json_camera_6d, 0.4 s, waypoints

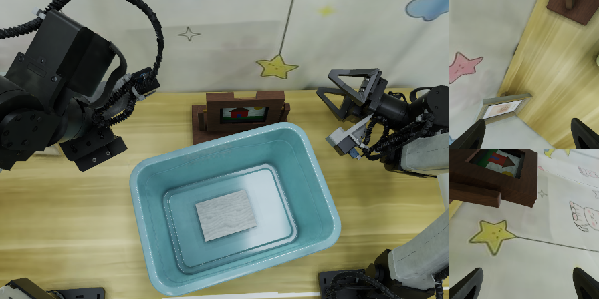R 201 -125 657, -90 -43 10, -4 -15 -99, 93. L -201 -54 511, -12 -13 98, 44 88 17, 93. Camera 726, 3 -33 -95
{"right": {"position": [0.201, -0.125, 0.657], "rotation": [-0.441, 0.890, -0.111, -0.043, -0.145, -0.988], "gripper": 0.093}, "left": {"position": [-0.201, -0.054, 0.511], "rotation": [0.890, -0.453, 0.046, 0.440, 0.882, 0.170], "gripper": 0.093}}

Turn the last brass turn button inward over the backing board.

{"right": {"position": [0.227, -0.125, 0.652], "rotation": [-0.545, 0.822, -0.167, -0.039, -0.224, -0.974], "gripper": 0.094}, "left": {"position": [-0.206, -0.051, 0.517], "rotation": [0.886, -0.456, 0.083, 0.439, 0.884, 0.161], "gripper": 0.094}}
